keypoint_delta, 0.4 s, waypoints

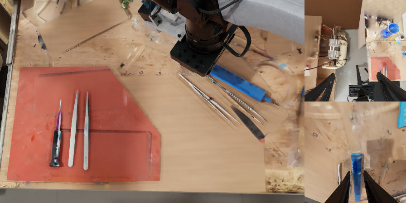R 41 678 289, 1 100 2, 57 -2 82, 33. L -429 395 281, 1 88 48, 100 0 -3, 95. Camera 702, -6 95 30, 100 7 0

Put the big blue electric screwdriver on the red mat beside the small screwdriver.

R501510499498501496502501504 L500500500
